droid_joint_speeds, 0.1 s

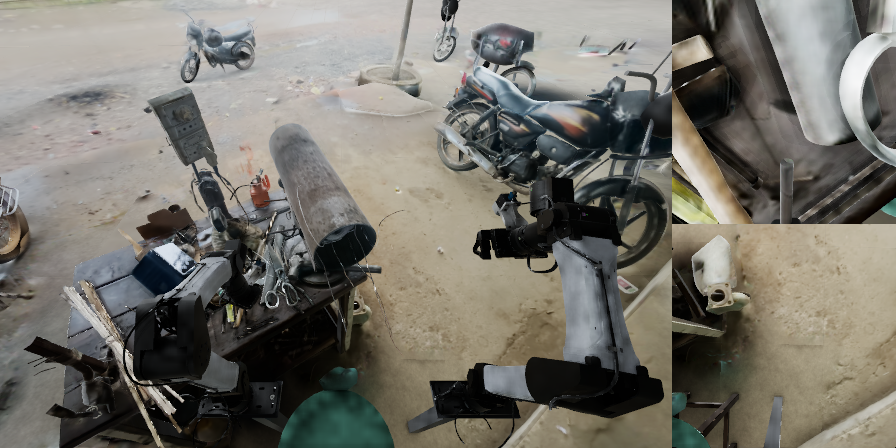R joints -12 77 97 -85 -7 -12, 273 -347 302, 44 3 -90, 3 -100 -2, 95. L joints 5 86 53 -57 1 26, 238 327 60, 0 -1 -100, -36 -93 1, 4. Camera -124 41 850, 66 1 -75, 0 -100 -2

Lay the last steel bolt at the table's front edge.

[0.00, 0.00, 0.00, 0.00, 0.00, 0.00, 0.00, -0.04, -0.13, -0.12, -0.02, 0.01, 1.13, 1.00]
